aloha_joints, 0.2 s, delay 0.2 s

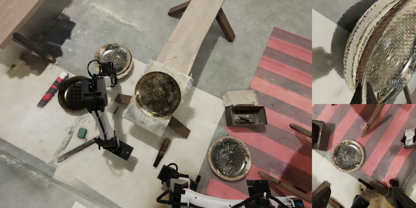R joints -70 76 98 -83 -7 -12, 116 -456 472, 28 -40 -87, -83 -56 -1, 94. L joints 34 125 62 7 0 -90, 388 464 104, 45 32 -83, 69 47 55, 7. Camera 67 -32 1218, 24 13 -96, 47 -88 0
[0.593, 2.178, 1.080, 0.115, -0.006, -1.577, 0.08, -1.217, 1.333, 1.713, -1.449, -0.124, -0.211, 1.00]

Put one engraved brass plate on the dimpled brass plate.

[0.594, 2.213, 1.096, 0.150, -0.001, -1.571, 0.00, -1.217, 1.333, 1.713, -1.449, -0.124, -0.211, 1.00]
